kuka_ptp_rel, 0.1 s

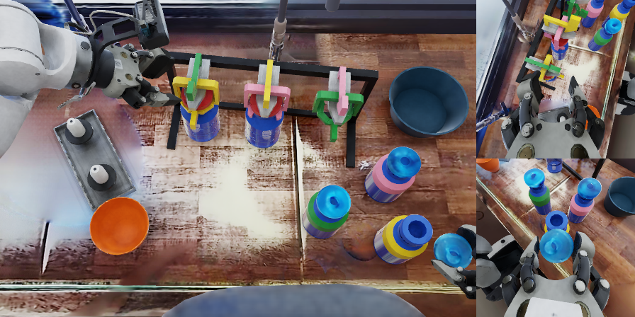R joints -120 -52 139 -129 -11 -45 64, 312 -325 155, 59 59 -55, 70 -71 -1, 64. L joints 2 -49 -25 -69 -1 -49 -60, 558 132 261, 20 -72 -67, -96 -27 0, 51. Camera 166 20 893, 38 0 -92, 0 -100 0

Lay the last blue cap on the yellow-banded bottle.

R: PTP_REL {A1 1.07, A2 0.56, A3 -1.58, A4 -0.05, A5 -1.00, A6 1.03, A7 -0.43}
R: GRIP(53.9)
L: GRIP(50.3)
